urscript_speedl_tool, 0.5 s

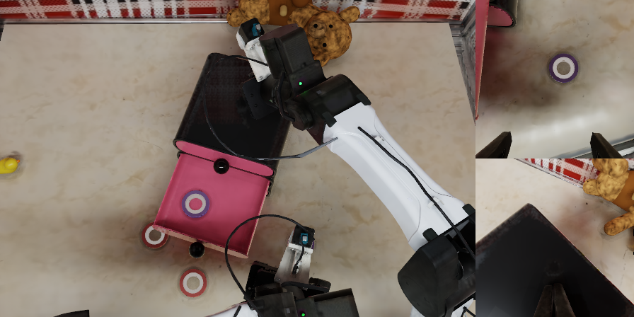R 38 688 423, -34 74 58, 86 0 51, 0. L 94 780 91, 14 87 46, 96 -1 -27, 74. Camera 885, 1 93 37, 100 -1 0

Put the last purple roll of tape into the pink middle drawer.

speedl(in_tool([0.000, -0.001, 0.000, 0.02, 0.01, 0.00]), a=5) # right
rq_move(255) # right
speedl(in_tool([0.035, 0.004, 0.167, 0.03, -0.01, 0.01]), a=5) # left
rq_move(18) # left
